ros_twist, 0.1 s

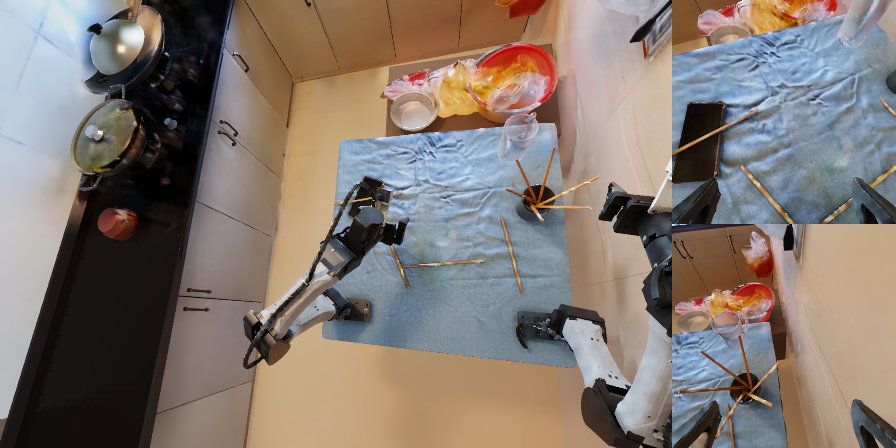R 248 -351 384, 83 -15 -54, -17 -99 1, 93. L 262 131 202, 64 -33 -69, -38 -92 9, 93. Camera 2 4 1060, 25 30 -92, 8 -95 -29

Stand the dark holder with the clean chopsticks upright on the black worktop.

right_twist: {linear: {x: -0.004, y: 0.001, z: 0.003}, angular: {x: 0.00, y: 0.00, z: 0.00}}
right_gripper: {position: 0.093}
left_twist: {linear: {x: -0.003, y: -0.127, z: -0.054}, angular: {x: -0.10, y: -0.26, z: -0.21}}
left_gripper: {position: 0.093}
